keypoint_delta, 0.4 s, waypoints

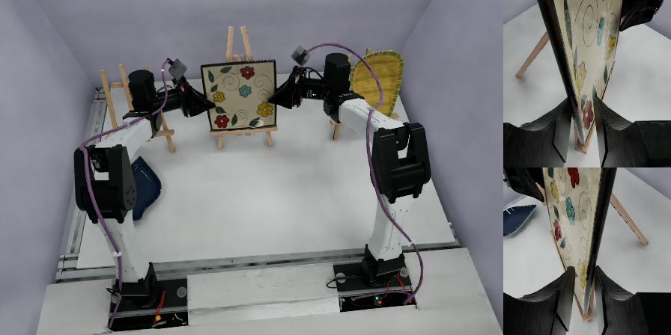R 57 692 609, -95 14 29, 32 30 90, 20. L -133 700 594, 91 11 40, 42 -33 -85, 24. Camera 884, -1 88 47, 100 1 0

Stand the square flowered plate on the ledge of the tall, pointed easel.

R501508498499502498504508505 L499503499502502499497506506
